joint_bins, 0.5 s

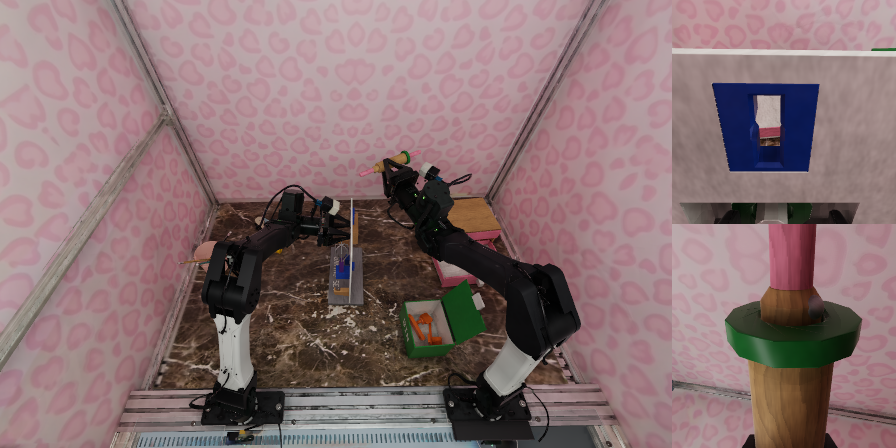R joints 25 99 74 36 -1 87, 496 -76 372, 89 42 17, 17 4 -98, 27. L joints -15 119 84 0 77 33, 417 27 202, -6 -99 -12, -100 6 3, 44. Camera -114 59 873, 64 1 -77, -1 -100 -2

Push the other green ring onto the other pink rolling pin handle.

128 128 128 128 128 128 47 128 128 128 128 128 129 123
